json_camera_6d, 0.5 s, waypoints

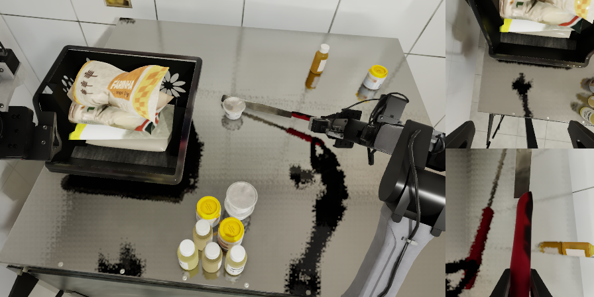R 288 -75 876, -47 -29 84, 14 -96 -25, 19. L -304 -8 472, -7 17 98, 100 2 6, 92. Camera 702, 5 -58 -81
{"right": {"position": [0.288, -0.075, 0.876], "rotation": [-0.872, -0.003, -0.490, 0.144, -0.957, -0.251], "gripper": 0.019}, "left": {"position": [-0.304, -0.008, 0.472], "rotation": [0.005, -0.986, 0.168, 0.998, 0.016, 0.064], "gripper": 0.092}}

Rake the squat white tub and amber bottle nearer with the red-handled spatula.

{"right": {"position": [0.321, -0.073, 0.817], "rotation": [-0.916, -0.063, -0.397, 0.195, -0.933, -0.303], "gripper": 0.000}, "left": {"position": [-0.304, -0.008, 0.472], "rotation": [0.005, -0.986, 0.168, 0.998, 0.016, 0.064], "gripper": 0.092}}
